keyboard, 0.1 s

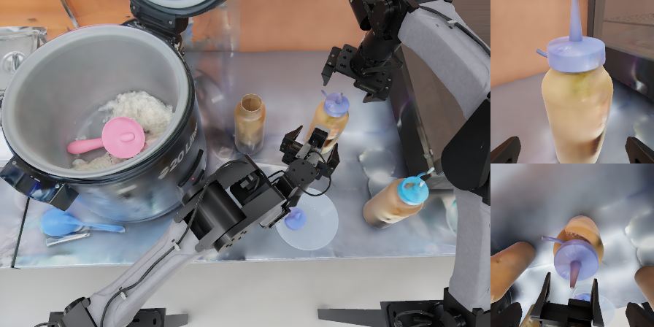R 237 608 444, -7 99 10, 92 11 -39, 91. L 194 738 387, 48 15 87, 87 3 -49, 92. Camera 885, 2 92 40, 100 -2 0

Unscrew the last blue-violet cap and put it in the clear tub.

L> f2 w1 x1
